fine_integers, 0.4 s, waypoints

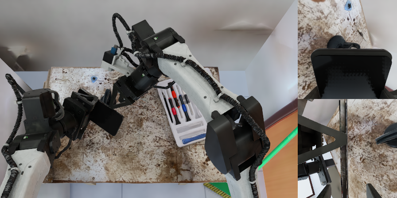R 321 108 146, -34 64 -69, 61 -41 -68, 45. L 313 191 111, 60 -40 -69, 58 -39 72, 72. Camera 57 24 814, 38 0 -93, 0 -100 0
32112,10827,14568,-21241,-9488,683,4456,31288,19077,11107,21101,11254,4813,7180

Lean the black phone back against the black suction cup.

30742,12445,12972,-21274,-9482,733,4422,31298,19106,11129,21100,11252,4816,3118
